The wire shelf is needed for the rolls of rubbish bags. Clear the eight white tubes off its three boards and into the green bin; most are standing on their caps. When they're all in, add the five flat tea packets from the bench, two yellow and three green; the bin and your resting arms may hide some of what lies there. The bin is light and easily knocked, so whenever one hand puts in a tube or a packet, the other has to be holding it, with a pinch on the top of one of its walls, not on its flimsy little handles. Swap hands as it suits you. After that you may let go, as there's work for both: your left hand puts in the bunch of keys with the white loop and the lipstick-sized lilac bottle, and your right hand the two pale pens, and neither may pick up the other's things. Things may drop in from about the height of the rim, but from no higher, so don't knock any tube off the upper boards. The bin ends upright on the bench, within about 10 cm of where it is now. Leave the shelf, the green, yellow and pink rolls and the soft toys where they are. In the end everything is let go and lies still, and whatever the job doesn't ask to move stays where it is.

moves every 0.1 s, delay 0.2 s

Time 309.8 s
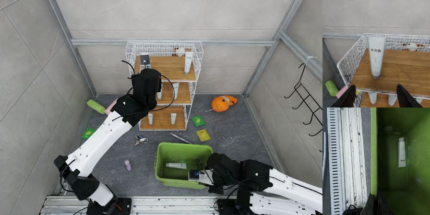C550 R539683299447584512507490599003 L484605386491514599600498509060

L502504501
L502504501
L501505513499501501500
L501505524499502500500
L501506535
L503507542500503500500
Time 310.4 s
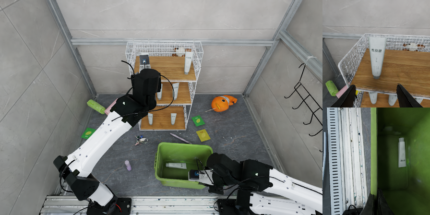C550 R539683299447584512507490599003 L484605386491514599600498509060

L505507541500503501500
L504505537500503501500
L504500527501503500500
L503498520
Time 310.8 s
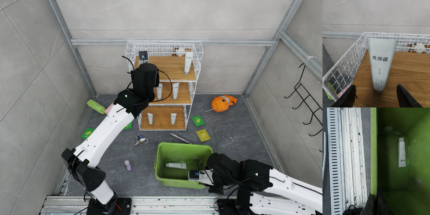C550 R539683299447584512507490599003 L482609397490516598599498511060

L503498516502501500500
L503497514
L504498512
L504500509
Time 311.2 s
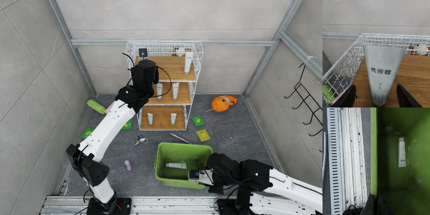C550 R539683299447584512507490599003 L481609402491516598599498510060

L503499508
L503498507
L503499507
L503500506500501500460
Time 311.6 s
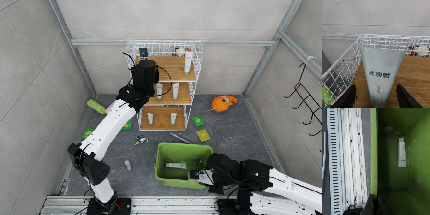C550 R539683299447584512507490599003 L482609403490516598599498510060

L502501505500501500460
L501500502500501500460
L500500501500501500473
L500500500500500500474
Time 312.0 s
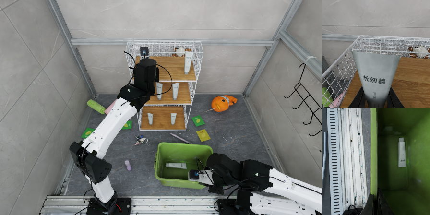C550 R539683299447584512507490599003 L482609405491515598600498509028

L500500500500500500474
L500497498499500501490
L499494496
L500485493
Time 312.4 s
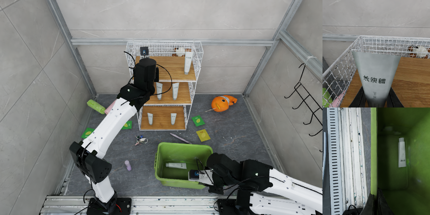C550 R539683299447584512507490599003 L482609405492515599600498509028

L501479491499500500490
L501485492
L501497494
L502509497496500502490
